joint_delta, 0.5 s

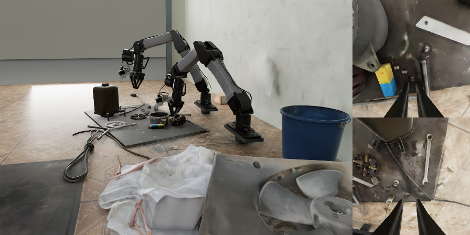R joints -25 119 105 -68 -6 -43, 399 -412 144, 16 5 -99, 32 -95 0, 28. L joints -66 135 103 -54 -9 -75, 215 -161 20, 18 1 -98, 15 -99 1, 16. Camera 506 1255 410, -20 -94 -27, -98 21 0

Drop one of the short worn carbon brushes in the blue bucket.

R500500500500500500501 L504506485520501505500
